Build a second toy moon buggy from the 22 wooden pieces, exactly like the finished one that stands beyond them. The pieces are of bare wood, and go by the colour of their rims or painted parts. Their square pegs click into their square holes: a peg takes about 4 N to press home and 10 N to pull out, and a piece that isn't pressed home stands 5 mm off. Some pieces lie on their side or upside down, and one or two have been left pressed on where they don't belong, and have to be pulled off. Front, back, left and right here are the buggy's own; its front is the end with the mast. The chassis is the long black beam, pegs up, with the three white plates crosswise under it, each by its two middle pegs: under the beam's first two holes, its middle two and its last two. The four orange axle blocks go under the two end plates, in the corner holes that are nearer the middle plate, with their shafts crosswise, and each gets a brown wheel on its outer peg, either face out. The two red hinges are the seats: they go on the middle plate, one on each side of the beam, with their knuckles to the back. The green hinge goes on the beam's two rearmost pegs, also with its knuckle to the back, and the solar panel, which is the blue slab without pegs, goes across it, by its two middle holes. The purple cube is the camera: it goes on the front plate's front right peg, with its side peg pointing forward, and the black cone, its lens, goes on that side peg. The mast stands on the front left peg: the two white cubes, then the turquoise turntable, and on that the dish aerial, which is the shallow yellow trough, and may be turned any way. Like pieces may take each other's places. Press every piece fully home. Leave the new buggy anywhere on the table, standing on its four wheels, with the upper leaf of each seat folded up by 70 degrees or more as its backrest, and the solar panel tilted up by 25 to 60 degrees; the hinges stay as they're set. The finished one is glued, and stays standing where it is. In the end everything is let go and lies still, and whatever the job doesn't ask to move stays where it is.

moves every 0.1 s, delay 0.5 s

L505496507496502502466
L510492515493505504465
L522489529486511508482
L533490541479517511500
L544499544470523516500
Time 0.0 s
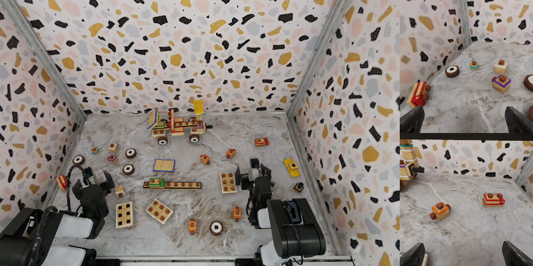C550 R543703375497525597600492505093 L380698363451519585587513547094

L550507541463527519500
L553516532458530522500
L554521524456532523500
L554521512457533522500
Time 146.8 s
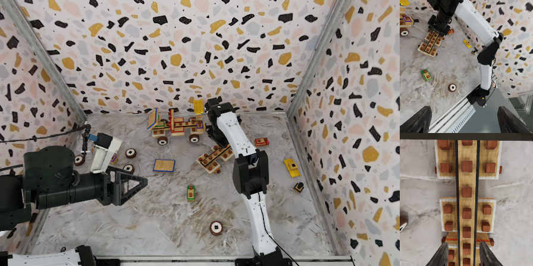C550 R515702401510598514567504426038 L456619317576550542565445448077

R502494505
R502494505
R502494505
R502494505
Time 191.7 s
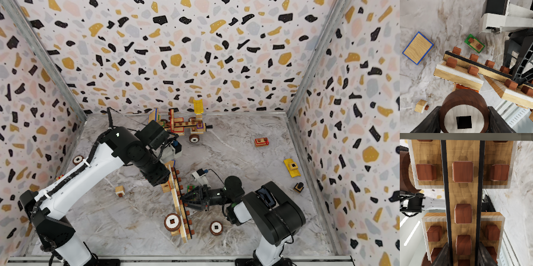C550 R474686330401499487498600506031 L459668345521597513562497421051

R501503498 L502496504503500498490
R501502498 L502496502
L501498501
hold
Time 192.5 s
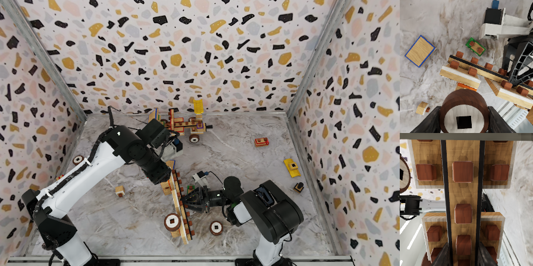C550 R474689329401501487501600501031 L460667347522596515562498421051

L498501498
L499502499
L499503499
L500502500
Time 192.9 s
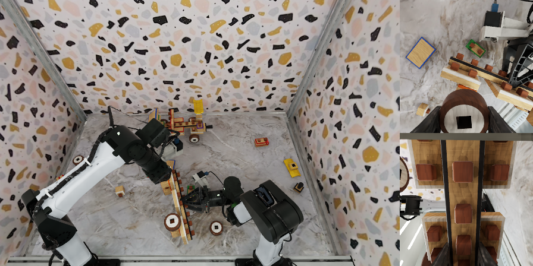C550 R474689329401500487500600501031 L460667347523596516562499421051

L500502500
hold
hold
L499506500
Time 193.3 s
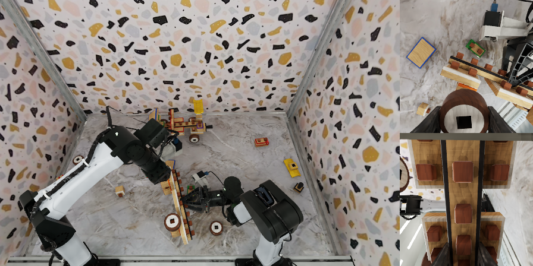C550 R474689329401500487500600501031 L460666347523596516561499421051

L499510499
L498512499
L499508500502499500490
L501501501503499499490
L502497502503499498490
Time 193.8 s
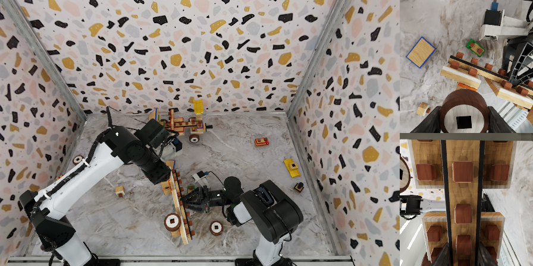C550 R474689329401500487500600501031 L460667346523596516561499421051

L502497502
L501498501
L501498500
L500497500
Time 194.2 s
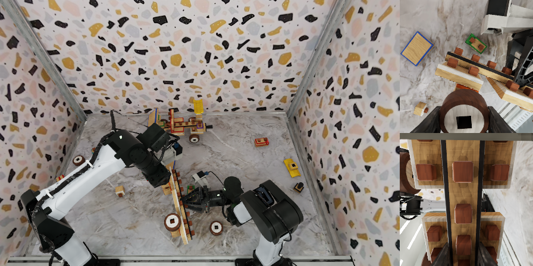C550 R474689329401500487500600501031 L459672346521597515562499421051

L500497500
hold
hold
hold
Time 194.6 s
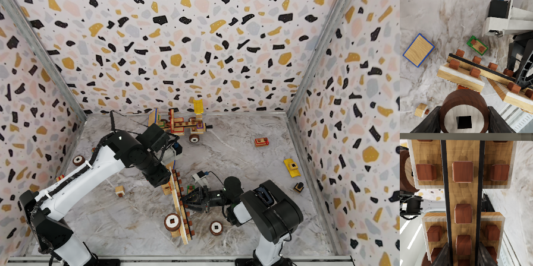C550 R474689329401500487500600501031 L459671346522596516562499421051

hold
hold
L500502500
L501503499500500502490
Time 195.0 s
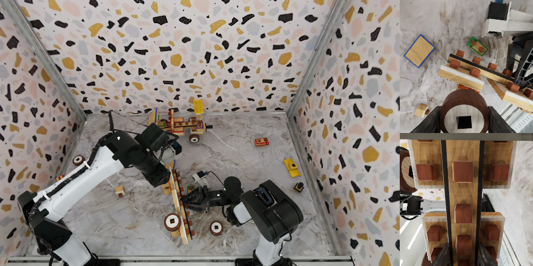C550 R474689329401500487500600501031 L459671346522596517562499421051

L501503499
hold
hold
hold
hold
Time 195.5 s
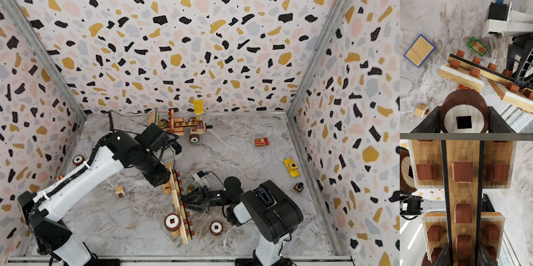C550 R474689329401500487500600501031 L459671346522596517562500422051

hold
hold
hold
L501509502497500502490
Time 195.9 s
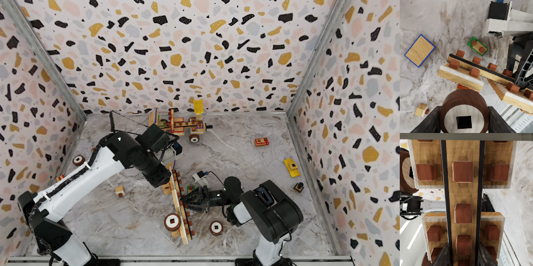C550 R474689329401500487500600501031 L459671346521596518562501422051

L503517503496500504490
L503516503496500504490
L502510502497500502490
R499496501 L501504501
R499494501503500501490 L500502501
R499490501507500503490 L499505499499500501490
R499486501510500504490 L496508497498500502490
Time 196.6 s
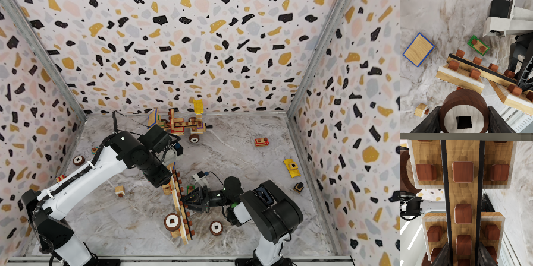C550 R474690329401501488501600498031 L460674347519597515562500422051

R499480502515500506490 L494511494497500503490
R498473502519500509490 L491515491496500504490
R498470502522500510490 L490516490495500504490
R498466502525500511490 L489517488495500505490
R499466502525500511490 L489517489494500506490
R499466502525500511490 L489516489493500506490
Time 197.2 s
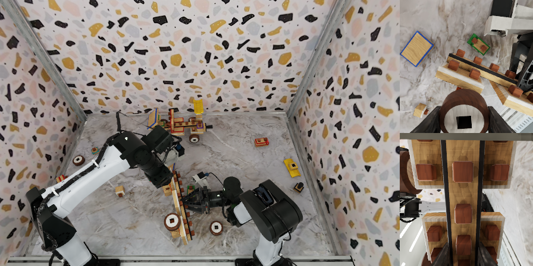C550 R474691329401502488502600497031 L460675347518597515562500422051

R499474502519500508490 L493511492495500504490
R499483501512500505490 L496505495498500502490
R499489501508500503490 L498500497499500500490
R499494500504500502490 L500495499500500499490
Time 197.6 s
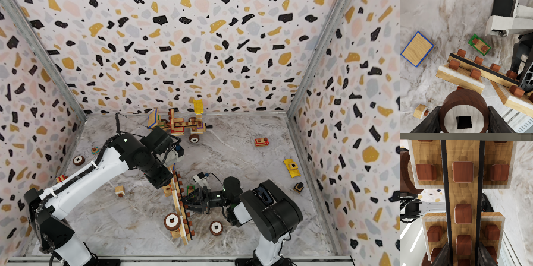C550 R474691329401502488502600497031 L459675347519597516562501422051

R499493501504500502490 L500495499
R499493501504500502490 L499496499
R499493501504500502490 L499497499
R499494501503500502490 L499497499
R499494501503500502490 L499497499
